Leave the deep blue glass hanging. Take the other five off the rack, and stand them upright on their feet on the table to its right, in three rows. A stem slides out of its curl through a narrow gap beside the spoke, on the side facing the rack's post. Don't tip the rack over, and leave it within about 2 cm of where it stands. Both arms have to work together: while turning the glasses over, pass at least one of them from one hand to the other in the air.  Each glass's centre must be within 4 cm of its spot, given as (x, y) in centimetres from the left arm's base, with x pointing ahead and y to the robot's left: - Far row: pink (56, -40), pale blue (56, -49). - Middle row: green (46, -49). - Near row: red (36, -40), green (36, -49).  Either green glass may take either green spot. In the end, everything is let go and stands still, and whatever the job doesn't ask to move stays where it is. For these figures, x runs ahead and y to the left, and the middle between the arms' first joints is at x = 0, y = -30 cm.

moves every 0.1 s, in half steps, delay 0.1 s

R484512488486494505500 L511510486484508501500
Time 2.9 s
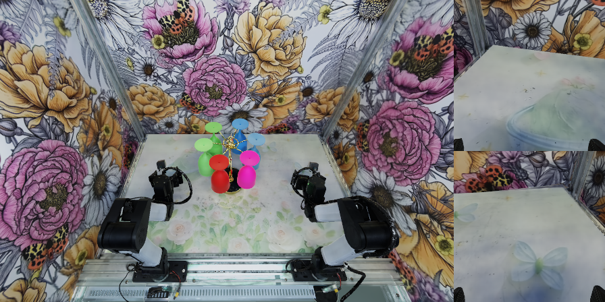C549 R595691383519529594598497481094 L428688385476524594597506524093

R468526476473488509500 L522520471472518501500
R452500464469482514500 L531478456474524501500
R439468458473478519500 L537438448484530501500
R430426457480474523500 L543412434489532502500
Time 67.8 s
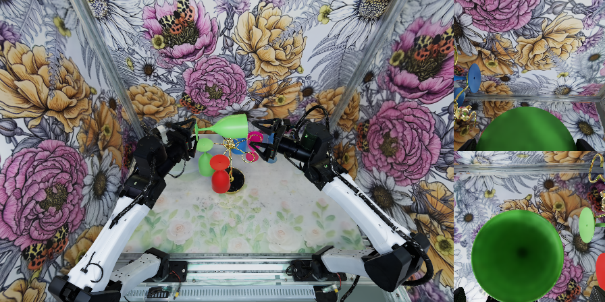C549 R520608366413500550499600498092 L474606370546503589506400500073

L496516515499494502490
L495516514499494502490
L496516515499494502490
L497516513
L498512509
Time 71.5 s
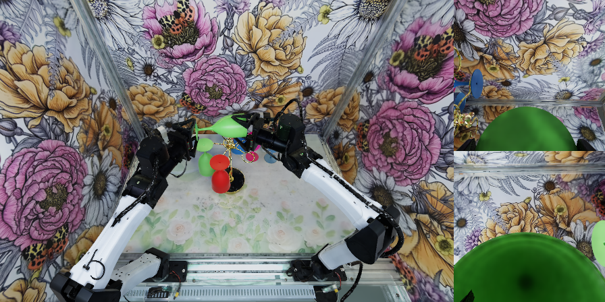C549 R505608374413502550500600497078 L473608371543503590506400501083

R538518474497482490490 L481526465492502511500
R565520474497482485490 L476518449499504517500
R590520478497488480490 L474512442506504522500
R588514477499492482490 L479510449509504524500
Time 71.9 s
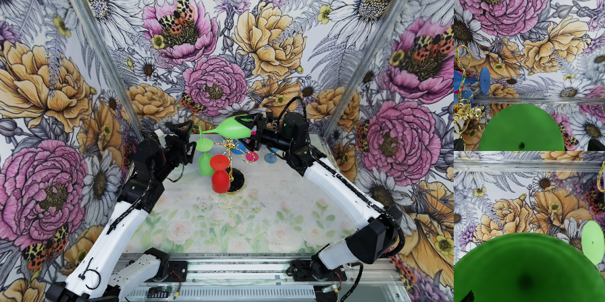C549 R510610375412505547505600499078 L471609367544505590511401501092

R586506470500492480490 L494520462507506528500
R584500469503494480490 L502528474504508531500
R591492469506496479490 L510534480503510532500
R574486466505496484490 L511530483502510527500
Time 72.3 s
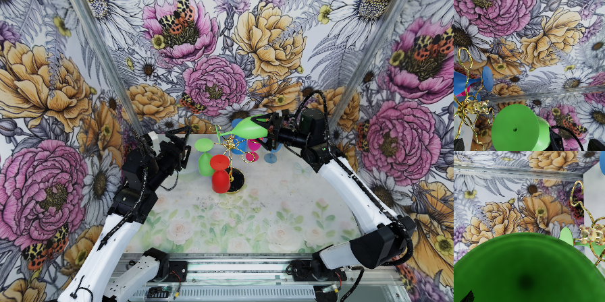C549 R524611376413513548515599501078 L469608361545504589522403493092

R573482460507496485490 L511530483504508528500
R574482459508496483490 L511528483505508529500
R588484461509500482490 L513528483506510532500
R572486462507500485490 L507526488504508528500
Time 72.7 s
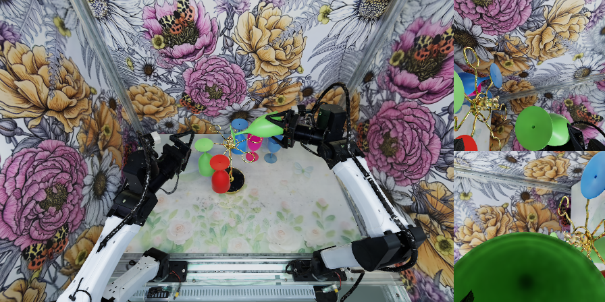C549 R537608376416517551524597507078 L471610359547506588534407488092

R568498454506498482490 L508528486505508529500
R569508449507496478490 L509532484506508532500
R579514449508498473490 L512532484506508535500
R580528455508498466490 L513534483508510539500
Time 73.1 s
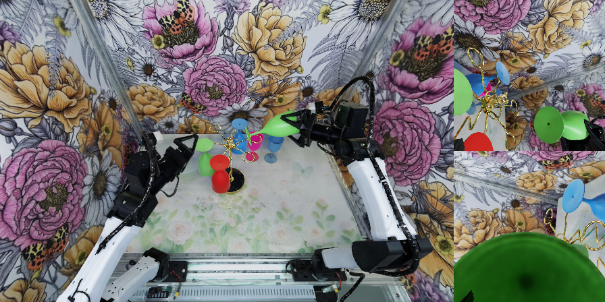C549 R550607374420522556535593513078 L472612357549509587545413483092

R573542457508496463490 L511538483510508543500
R555548461503494470490 L507536485508506539500
R543566473497492470490 L507536485508508539500
R535578484496492469490 L505536486510508540500
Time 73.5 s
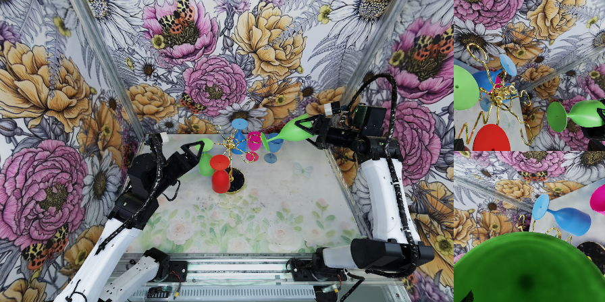C549 R562610372427532561552583520078 L475615355552512584558423475092

R530576490493494472490 L505536486508506536500
R523590503493494470490 L505538484508508539500
R518604509492492464490 L505540484508508542500
R512596507490494470490 L503536487508506536500
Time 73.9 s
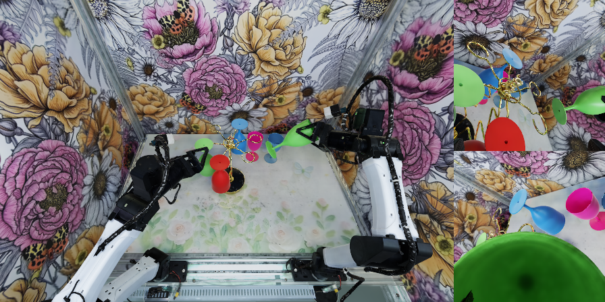C549 R566618373432541561565571525078 L477618353554516583569436467092

R505598514491492468490 L503538487508508539500
R493598515493490467490 L501538488508508539500
R488590516495490471490 L501536488508508536500
R489594524496492469490 L503538490508508536500
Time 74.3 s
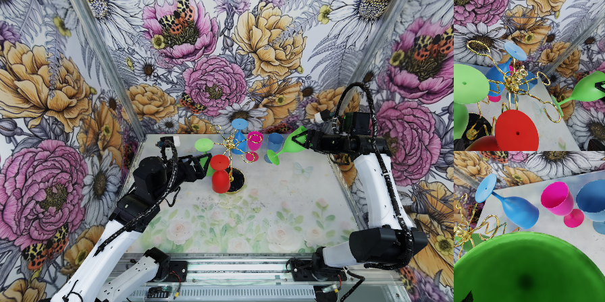C549 R567631377438552559576558529078 L479621352555520581577450460092

R488592529497494468490 L504540491508508539500
R488588529497494470490 L503540492506508538500
R486590532499496469490 L502540494508508539500
R486590535498496466490 L499540494507508540500
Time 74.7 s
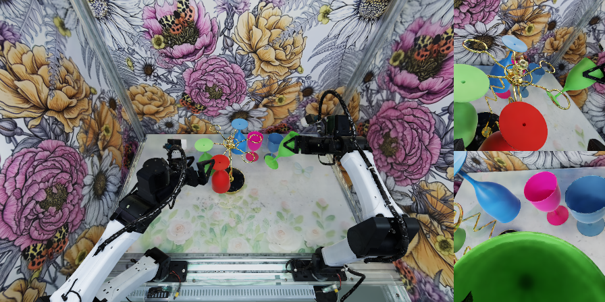C549 R564643383445561557584543534078 L480624350556523579581466453092

R485586533499496469490 L499540494508506539500
R485588536500496467490 L500540493506506538500
R488592536501498466490 L500538493506506538500
R489588534501498466490 L499540494506506538500
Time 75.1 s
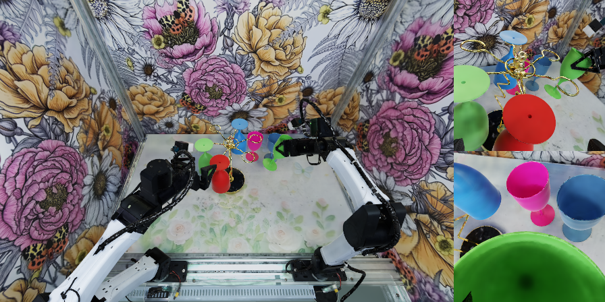C549 R560654390455569557588526539078 L482627349556527579583482447092

R489586537504500468490 L499538494505506534500
R494580538506500469490 L500534493503506530500
R496572535508502473490 L500530493502504524500
R499558527506502479490 L499528494500504520500
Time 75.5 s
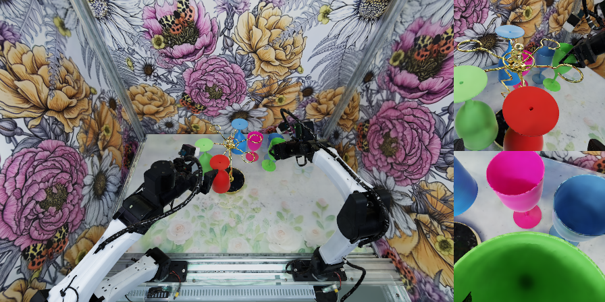C549 R557666397465573559590509542078 L483629348555531578582497443092

R503552510500502487490 L498524496499502514500
R504546498493502492490 L498522496499500512500
R503548487490502497490 L499522494496500509500
R499548482487502497490 L498522496494500508500
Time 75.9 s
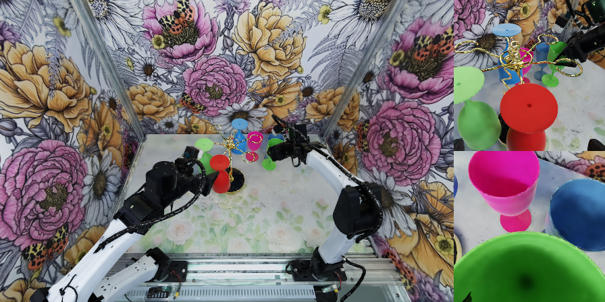C549 R556671400471573562590499543078 L484630347555532577581503441092

R499550479486502499490 L497522498495500506500
R497546480484502501490 L497520498495500506500
R500546480484502501490 L498520496495500506500
R500546480484502501490 L500520497495500506500
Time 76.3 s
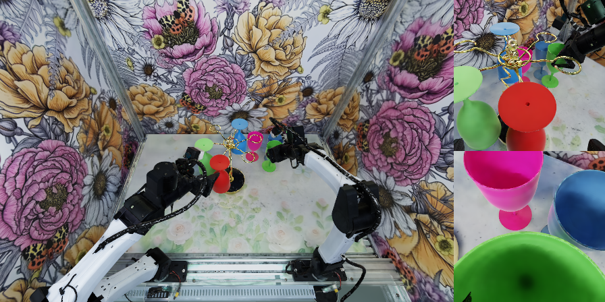C549 R556674400472574561590498543078 L484630347555532577580504441092

R500544477486502502490 L500520497494500505500
R500538477486502502490 L497520498494498505500
R501532478486502502490 L496518499494498505500
R500528480489502502490 L496518499495498504500
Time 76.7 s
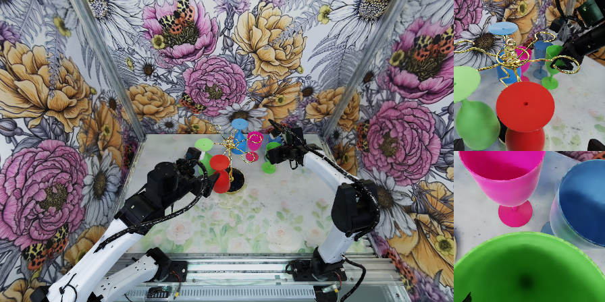C549 R556676400473575560590499543078 L484630347556532577580504440092

R500526480489502502490 L496518499495498504500
R500526480488502503490 L496516499495498504500
R501522483489502502490 L496512499
R501518486490502503490 L498508499
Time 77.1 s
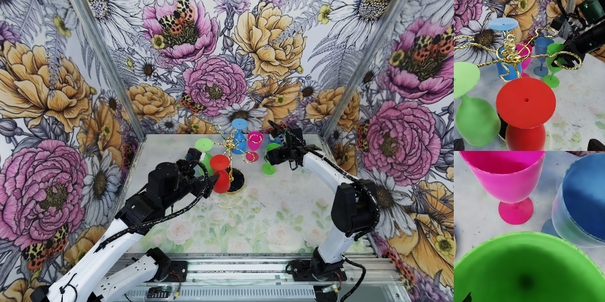C549 R556678399473576559590499543078 L484632346555534576580505440092

R500514487490502503490
R500512490493502502490
R499506494
R498502496
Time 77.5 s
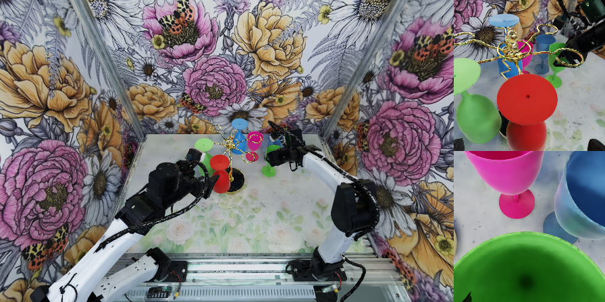C549 R556680398473578556591501542078 L484633346554536576580505441092

hold
hold
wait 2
R502496501503500500490 L511484518509500494500
R504496505505500496490 L525470537517500488500
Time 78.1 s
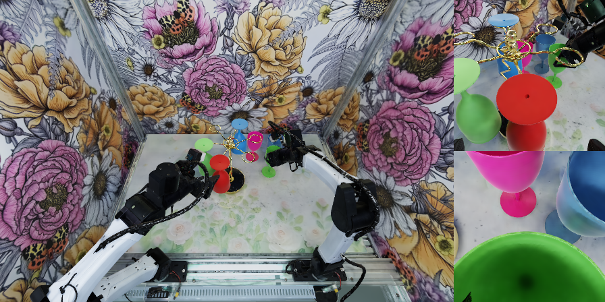C549 R556680397473578556591502542078 L484633346554536576580505441092

R504498505505500496490 L537490551513500490500
R502500507507498498490 L542510557508500493500
R501504508507498498490 L537514554505500496500
R503506510507500498490 L532510547505500496500
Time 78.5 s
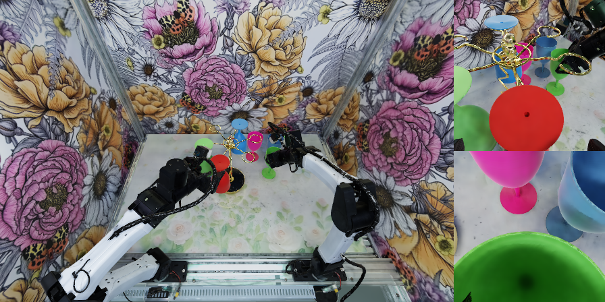C549 R556682397473579555591502542078 L489637353554535576580505441092

R502504511507500498490 L524496538506500495500
R502506511507500498490 L520492533506500495500
R503506510507498498490 L518494526505500496500
R501508508505498496490 L516498522
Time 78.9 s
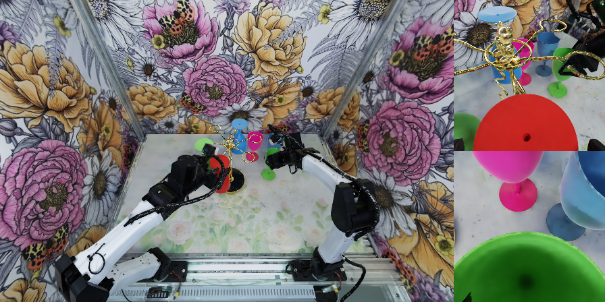C549 R556684396473579555591502542078 L493642359554538576580505441092

R501504508505500496490 L509490514505500496500
R502502511505500496490 L504484511506500495500
R503502510505500496490 L502482507506500495500
R503502510 L502482507506500495500
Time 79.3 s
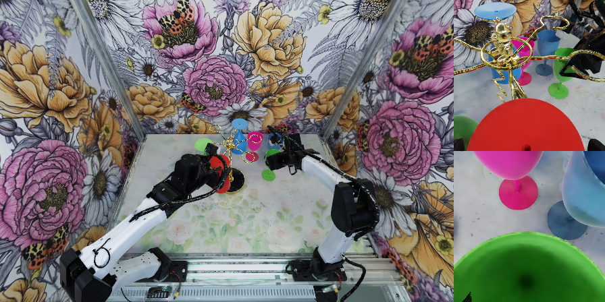C549 R556685396473579555591502542078 L494643360553538575580505441092

R503500510 L502482507505500496500
R503502510 L502484507505500496500
R503500510 L504486505
R504500508 L502486504
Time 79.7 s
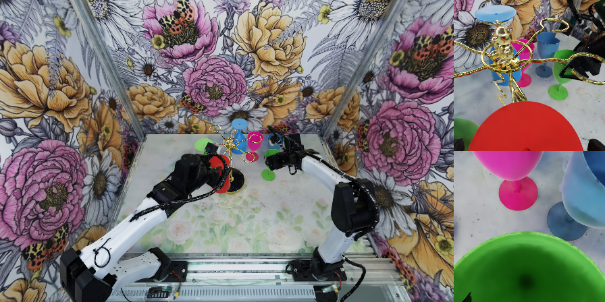C549 R556685396473579555591502542078 L494642361554537576580505441092

R502500507502500497516 L500488503502500497460
R502500504502500497516 L499492502501500498460
R502500504502500497514 L499494502501500498460
L499494502501500498460
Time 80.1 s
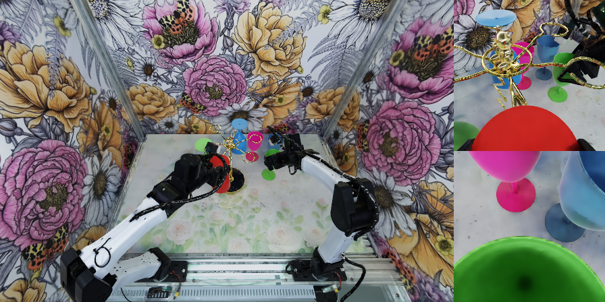C549 R557685397474579556591500542092 L495642361554536576580505441074

L500494500501500498460
L500494500
R505494486497500500500 L498506489488502503490
R513486477494500501500 L494516478472504507490
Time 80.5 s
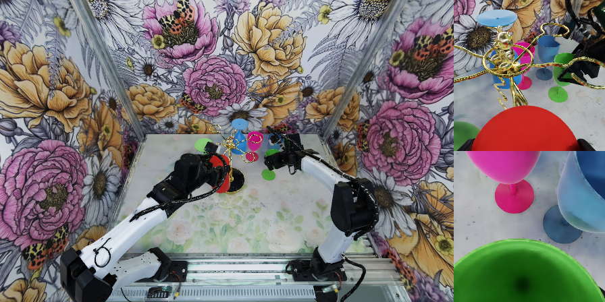C549 R557685397475578557591499542092 L494642361554536576581505441074

R518476463492500501500 L494516475460504507490
R525464454490500500500 L494520475450504507490
R524440445494500501500 L495514486445504506490
R526424442 L498510496444502505490
